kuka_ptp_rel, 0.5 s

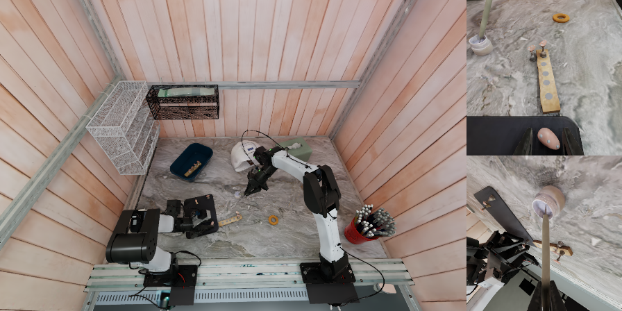R joints 27 127 102 -69 -46 34, 309 -5 91, -38 61 -69, -27 -79 -55, 7. L joints 1 87 15 2 63 68, 195 160 24, 17 -88 -43, -98 -20 1, 29. Camera -113 62 871, 64 -1 -77, -2 -100 0

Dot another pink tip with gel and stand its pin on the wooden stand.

R: PTP_REL {A1 0.01, A2 0.00, A3 -0.04, A4 0.12, A5 -0.04, A6 0.00}
R: GRIP(0.0)
L: PTP_REL {A1 -0.03, A2 -0.29, A3 -0.05, A4 -0.04, A5 -0.23, A6 -0.23}
L: GRIP(29.0)
